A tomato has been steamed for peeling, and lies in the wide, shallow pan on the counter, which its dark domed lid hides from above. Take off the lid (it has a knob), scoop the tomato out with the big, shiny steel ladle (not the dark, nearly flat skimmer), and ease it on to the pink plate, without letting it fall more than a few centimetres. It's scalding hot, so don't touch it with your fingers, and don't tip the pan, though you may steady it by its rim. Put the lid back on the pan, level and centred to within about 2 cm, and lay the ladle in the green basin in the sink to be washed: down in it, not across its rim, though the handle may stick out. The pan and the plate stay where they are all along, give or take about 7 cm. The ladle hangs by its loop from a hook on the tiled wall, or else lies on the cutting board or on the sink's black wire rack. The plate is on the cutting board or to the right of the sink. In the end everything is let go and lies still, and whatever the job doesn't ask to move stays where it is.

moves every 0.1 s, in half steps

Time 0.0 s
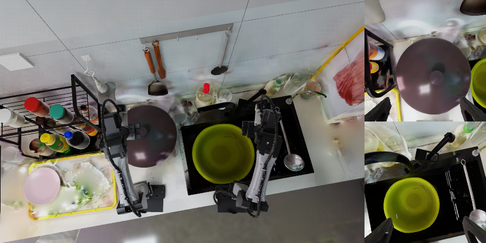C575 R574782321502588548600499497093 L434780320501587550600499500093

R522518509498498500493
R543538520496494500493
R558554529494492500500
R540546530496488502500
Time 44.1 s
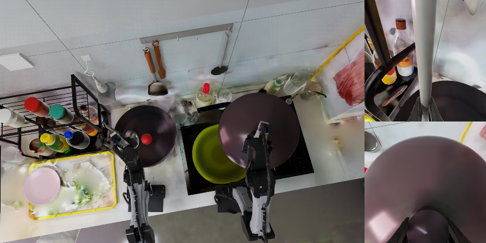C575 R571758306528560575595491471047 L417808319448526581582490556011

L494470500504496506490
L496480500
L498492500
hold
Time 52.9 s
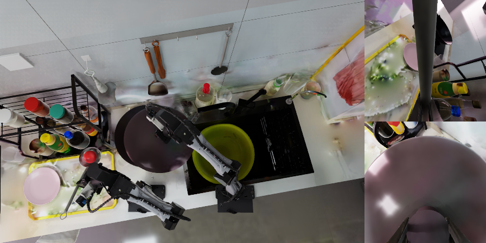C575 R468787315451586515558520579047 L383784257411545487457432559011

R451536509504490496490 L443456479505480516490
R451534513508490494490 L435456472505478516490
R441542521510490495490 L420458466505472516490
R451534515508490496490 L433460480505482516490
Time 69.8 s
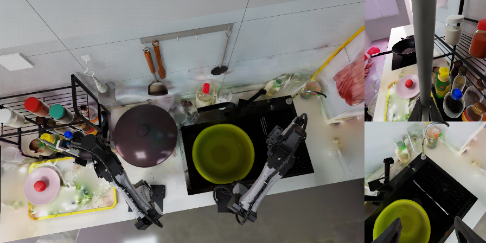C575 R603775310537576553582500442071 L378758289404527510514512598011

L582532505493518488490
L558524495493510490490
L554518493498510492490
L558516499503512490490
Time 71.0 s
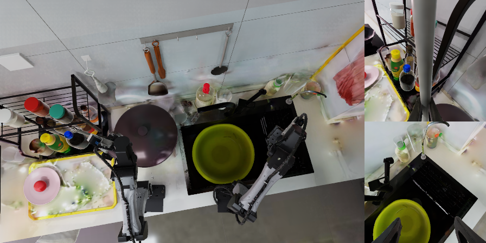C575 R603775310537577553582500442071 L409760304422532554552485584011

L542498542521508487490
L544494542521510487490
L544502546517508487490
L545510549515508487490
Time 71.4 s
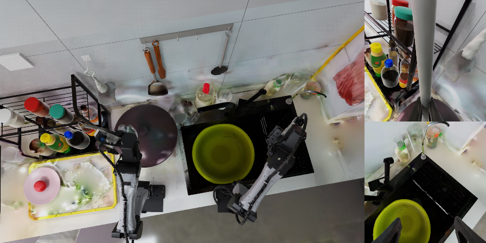C575 R603775310537577553582500442071 L418761312431532564559474576011

L553516553513512485490
L536512538509506488490
L536520536505506488490
L544528538503508488490
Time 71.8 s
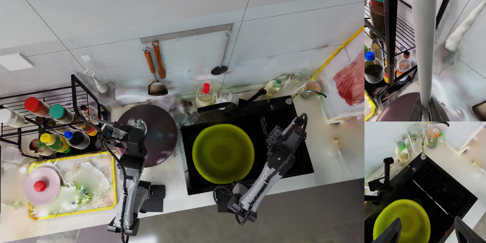C575 R603775310537577553582500442071 L425763319438534571563467571011

L557536547503512486490
L544532536501508488490
L546530535503508488490
L554532535503510486490
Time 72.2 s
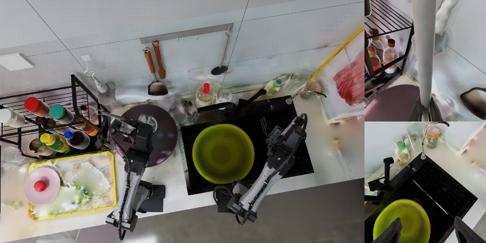C575 R603775310537577553582500442071 L433769325445538575566464566011

L564534536503512484490
L548528529503508488490
L551532527501506488490
L557534525501508486490
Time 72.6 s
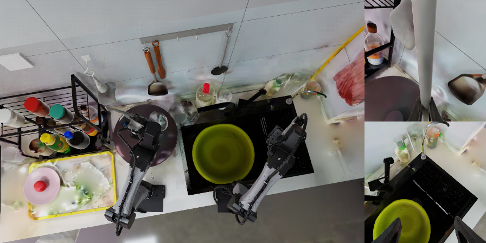C575 R603775310537577553582500442071 L443773330455541579568458560011

L568538530499510484490
L553534523499508488490
L551538519497506490490
L555540517497506490490
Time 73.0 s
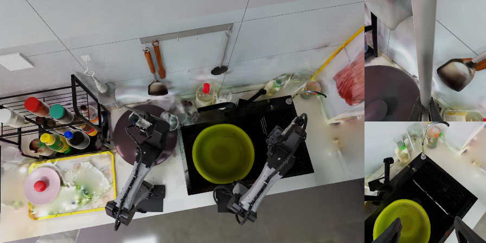C575 R603775310537577553582500442071 L455779334465544582569453555011

L567546520495508488490
L553542517495506490490
L551544513495506490490
L556544509495506490490
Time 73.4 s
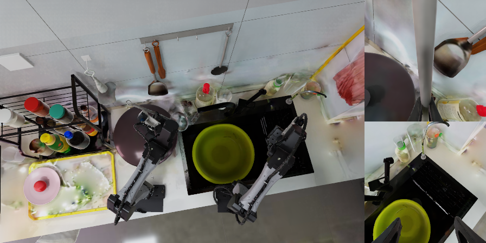C575 R603775310537577553582500442071 L465785336473549583570450552011

L566550510495508490490
L554544509494506492490
L550546505494504492490
L554544503494506492490
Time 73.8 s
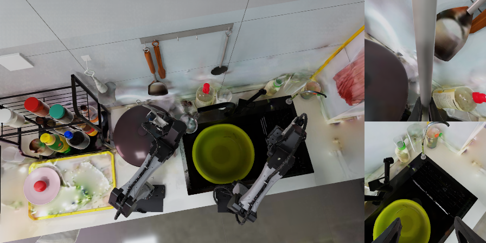C575 R603775310537577553582500442071 L474791337480552583570448549011

L566552502493506490490
L552544501492506494490
L550548497492504494490
L552550495492504494490
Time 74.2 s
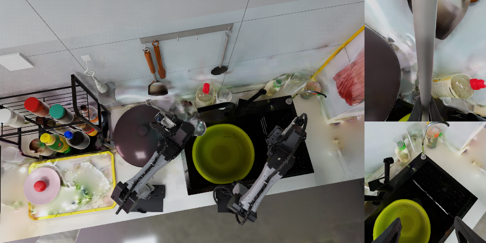C575 R603775310537577553582500442071 L485798336489556582570446546011

L560558493490506491490
L550552495490504495490
L546554493490504495490
L551554489490504493490
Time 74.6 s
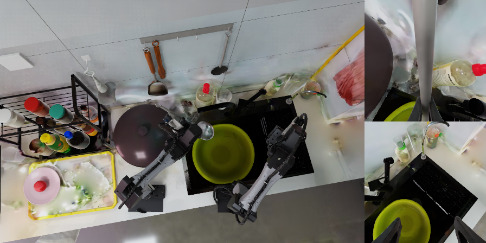C575 R603775310537577553582500442071 L495806335495560580570445545011

L559562487490504493490
L547554489490504495490
L547556487490504495490
L549556485490504495490
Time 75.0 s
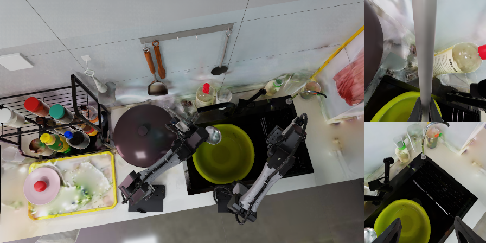C575 R603775310537577553582500442071 L503813333501563578570444544011

L557562483490504493490
L545554484490502497490
L543554480490502495490
L547554479490502495490
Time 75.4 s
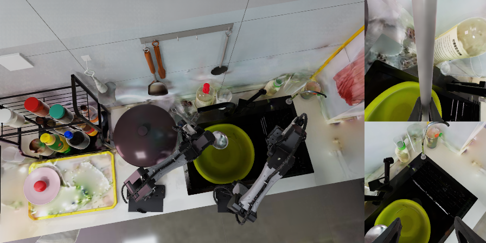C575 R603775310537577553582500442071 L513821329508567574569443544011

L555562477490504493490
L543556478490502497490
L545558478490502497490
L547558481490502495490
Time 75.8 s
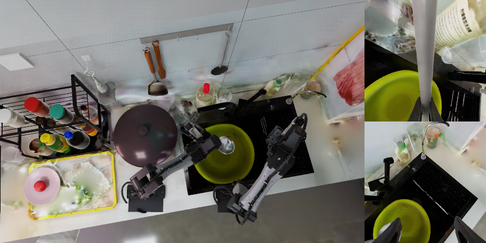C575 R603775310537577553582500442071 L522829325514570570569442544011

L555564479490502495490
L543552484492502496490
L541554484492500498490
L537558486492500500490
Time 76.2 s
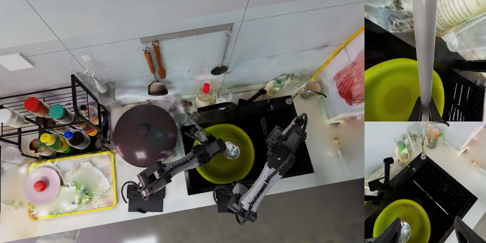C575 R603775310537577553582500442071 L530838321518573566568442545011

L537572486492498502490
L521582483490498507490
L511582481489496509490
L499582482489494511490
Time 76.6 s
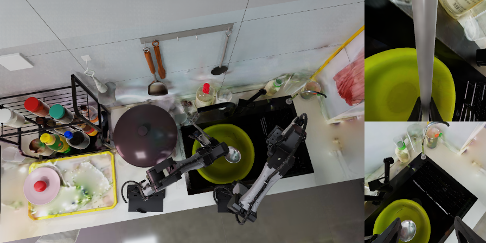C575 R603775310537577553582500442071 L533851318516577562570447548011

L493566486493494510490
L487572483493492512490
L481578479491490514490
L475590475489490515490
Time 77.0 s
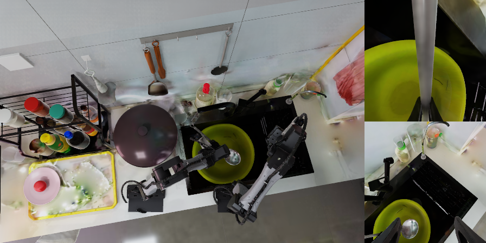C575 R603775310537577553582500442071 L534860315514579560570450551011

L473572480491492516490
L473562482493490512490
L475552485495488510490
L475556485495486510490
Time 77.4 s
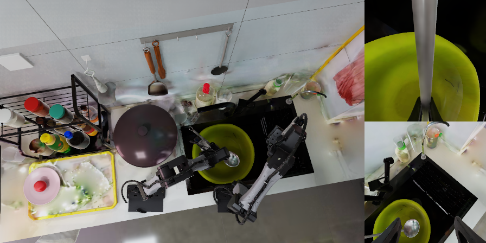C575 R603775310537577553582500442071 L533866313511581558569452554011

L471552484495488512490
L471548486495488512490
L470540490497488510490
L472538490497488510490
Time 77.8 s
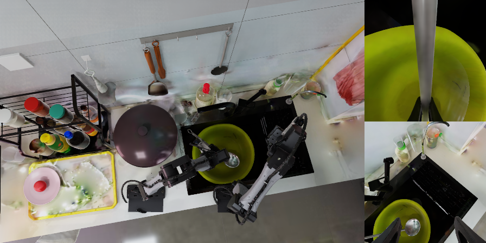C575 R603775310537577553582500442071 L533872312509582556565452559011

L470540490497490512490
L470536490497492514490
L470536492497494514490
L470536494499494514490
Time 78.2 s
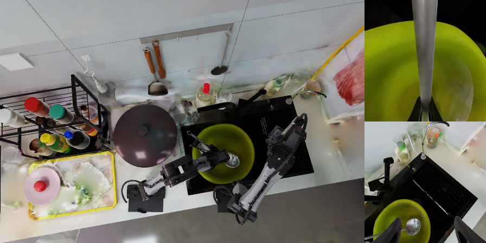C575 R603775310537577553582500442071 L533874311509583556563452561011

L472532494499496514490
L470530494499496514490
L470524494499498514490
L470522494499498514490
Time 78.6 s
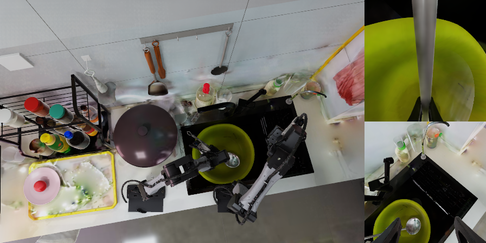C575 R603775310537577553582500442071 L533875311509582556563452561011

L468522494499498516490
L470522494499498516490
L470520494499498516490
L474514497499498514490
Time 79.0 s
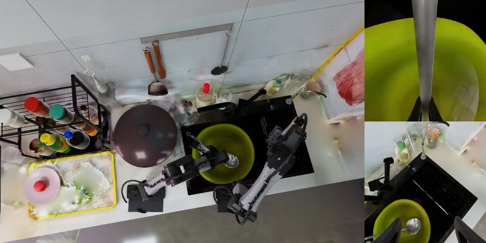C575 R603775310537577553582500442071 L532877311507583555563453562011

L478508499501498512490
L482508499501498510490
L482506499501500510490
L484508499499500510490
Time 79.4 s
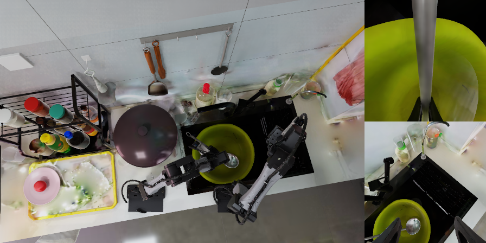C575 R603775310537577553582500442071 L532877310507582556563452562011

L484508499497500510490
L484508499497500510490
L486508499498502508490
L486508497498502508490
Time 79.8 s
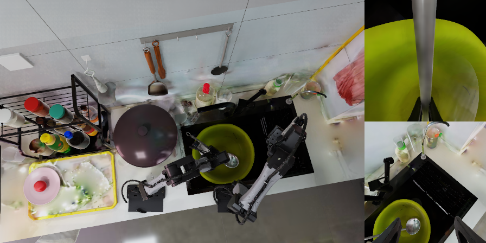C575 R603775310537577553582500442071 L532877310506582557563453562011

L486506497498502506490
L486506497498502506490
L486506497498502506490
L488506497498502506490
L490506495
L492506494
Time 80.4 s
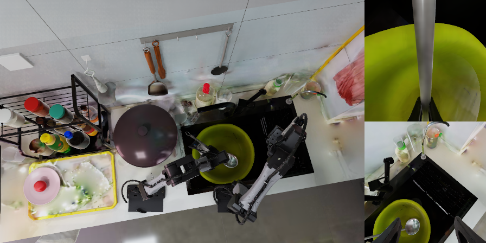C575 R603775310537577553582500442071 L531877311505582557563454562011

L494506494
L496504494
L500504494
L502504494
L502504494
L502504494
L502502494
L502502494
L502502494
L502502496
L500502496
L500502496
L500502496
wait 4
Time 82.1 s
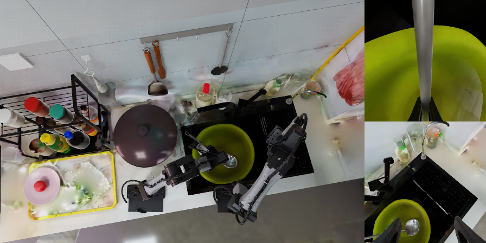C575 R603775310537577553582500442071 L530878311504582557564455562011

hold
hold
hold
L500504500
L500508500498500498490
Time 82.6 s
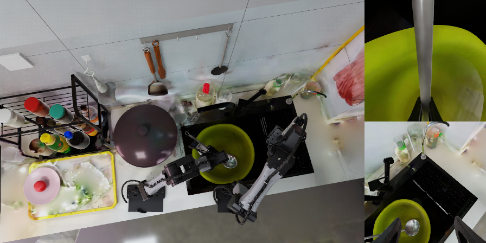C575 R603775310537577553582500442071 L530878311504583556564455562011

L500510500
L500514500498500496490
L502512500498500496522
L502510502498500496522
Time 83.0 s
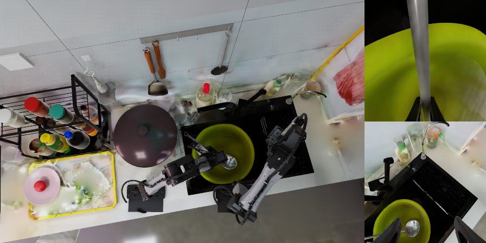C575 R603775310537577553582500442071 L527881309502585553568460562023

L508504504500498494517
L537478522509490478500
L552466533516488471500
L554464535516486469500
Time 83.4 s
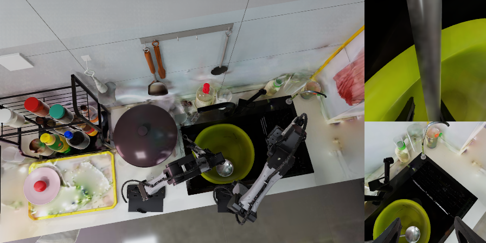C575 R603775310537577553582500442071 L523884306497587549573468561031

L553436523518486469500
L549410511516488471500
L544380502520494473500
L534360500521498479500
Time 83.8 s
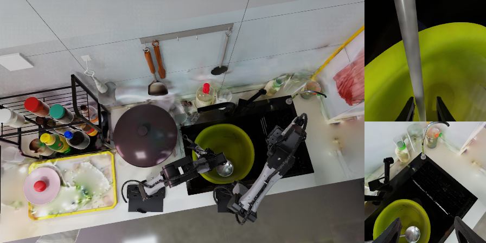C575 R603775310537577553582500442071 L527875305502586551570462561031

L516352501525500483500
L496354504525500491500
L482356503526500493500
L476354503526500493500
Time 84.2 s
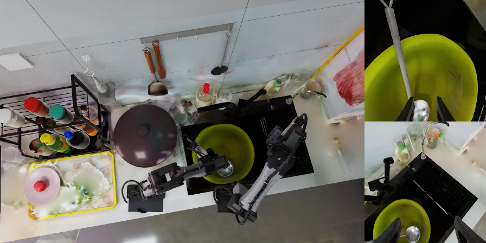C575 R603775310537577553582500442071 L527854304507581558570454556031

L468354500529500492500
L462356498529500492500
L472398500522498493500
L484440507516496495500
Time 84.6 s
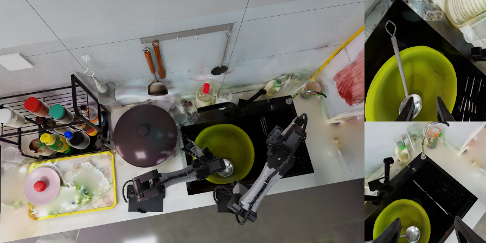C575 R603775310537577553582500442071 L522836302510576564570449550031

L495474510512496497500
L503482510510496495500
L509480511511496491500
L511480513511496491500
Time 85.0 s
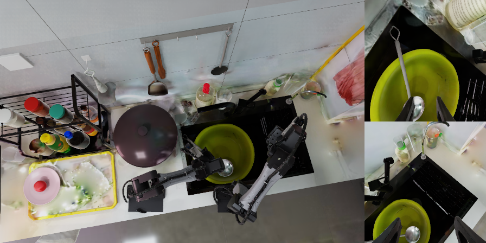C575 R603775310537577553582500442071 L520836302507576565571450550031

L511482511511498491500
L512484509509498490500
L510488505505498490500
L506490502502500494500
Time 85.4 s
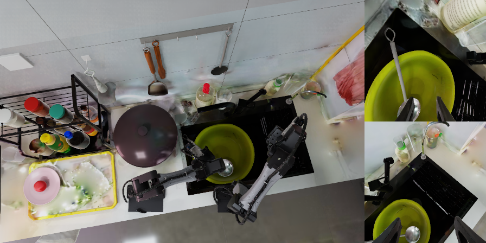C575 R603775310537577553582500442071 L521835303509573568569446549031

L502494500
L500496500
hold
hold
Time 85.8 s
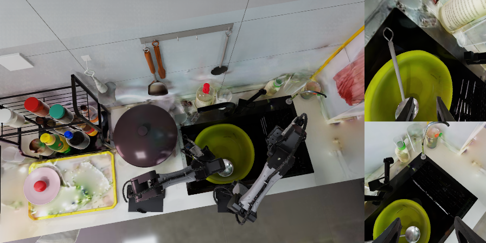C575 R603775310537577553582500442071 L522834303510572568568445548031

hold
hold
hold
hold
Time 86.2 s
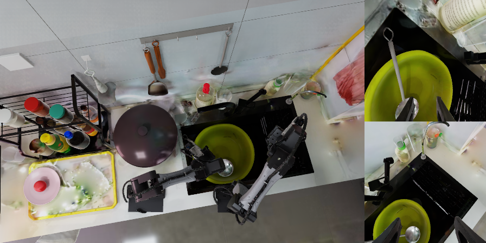C575 R603775310537577553582500442071 L522834303510572568568445548031

hold
hold
hold
hold
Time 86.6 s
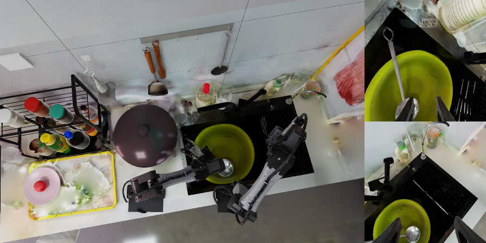C575 R603775310537577553582500442071 L522834303510572568568445548031

hold
hold
hold
hold
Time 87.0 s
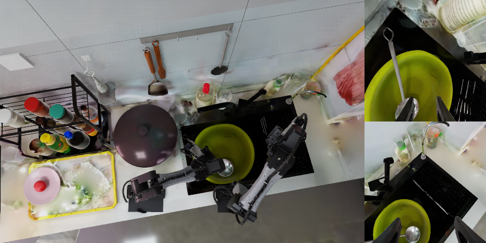C575 R603775310537577553582500442071 L522834303510572568568445548031

done
